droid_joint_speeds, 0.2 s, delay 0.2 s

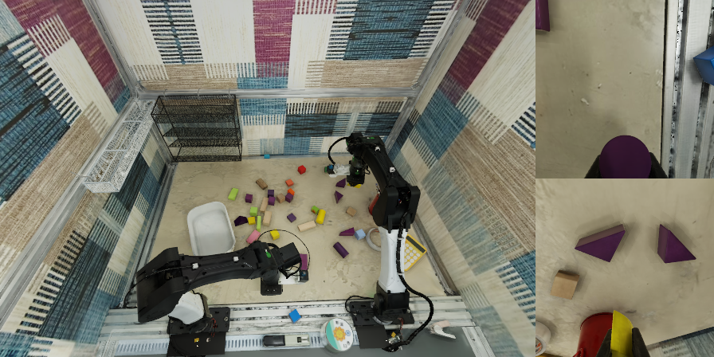R joints 3 132 131 -83 8 -69, 468 -306 119, 8 -13 -99, 94 -32 12, 14. L joints -69 84 53 -51 3 24, 88 51 65, -2 -16 -99, -100 5 1, 29. Camera -119 76 889, 63 -2 -78, -4 -100 -1

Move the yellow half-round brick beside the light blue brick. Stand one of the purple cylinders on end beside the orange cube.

[0.17, -0.33, -0.54, -0.02, 0.00, 0.19, 1.00, 0.49, -0.42, -0.57, 0.63, 0.61, 0.37, 1.00]
